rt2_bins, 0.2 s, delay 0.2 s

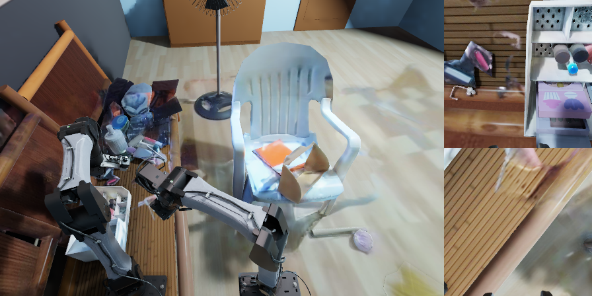R 205 113 565, 26 27 -93, 75 -66 2, 33. L 351 403 544, 5 22 -97, -99 -14 -9, 28. Camera -109 -60 1222, 65 -1 -76, -2 -100 0

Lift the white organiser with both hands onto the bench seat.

0 128 128 128 128 128 128 161 128 128 129 128 128 128 177
